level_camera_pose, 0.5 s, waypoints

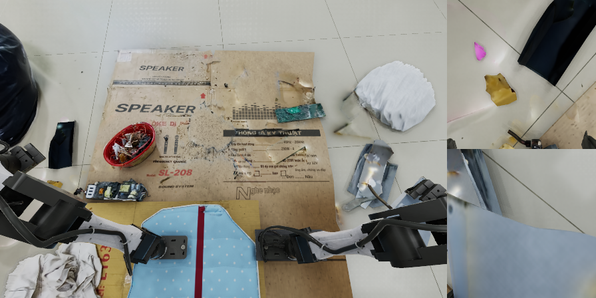R 592 690 125, 14 95 28, 68 11 -73, 86. L -614 658 227, -29 91 29, 70 0 71, 92. Camera 834, -1 92 40, 100 1 0
R648673281514595528568511427086 L347664307471591529570500571092

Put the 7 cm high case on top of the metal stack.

R645681318511595529584507447046 L347664307471591529570500571091
